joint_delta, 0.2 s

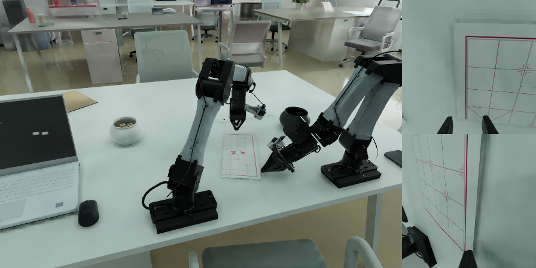R joints 78 82 15 24 7 95, 80 -8 24, 26 69 -68, -23 -64 -73, 0. L joints -44 133 113 -63 -1 69, 349 -17 55, 10 -6 -99, -92 38 -12, 31. Camera -555 434 631, 81 -26 -53, -30 -95 1

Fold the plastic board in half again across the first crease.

R507521485573526518500 L505554603438489511499
